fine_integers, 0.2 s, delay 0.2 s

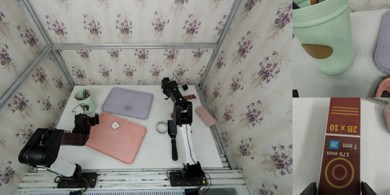R 542 -342 60, 19 -65 -74, -95 -31 2, 48. L 384 323 92, 90 22 -37, 16 -97 -20, 90. Camera -138 -63 878, 65 -2 -76, -2 -100 1
54217,-34192,5986,20868,-15037,7934,4792,38393,32282,9152,-24019,-295,-15932,8960

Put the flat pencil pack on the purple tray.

54402,-34163,7244,20838,-15234,8220,3875,38396,32283,9158,-24017,-296,-15934,8960
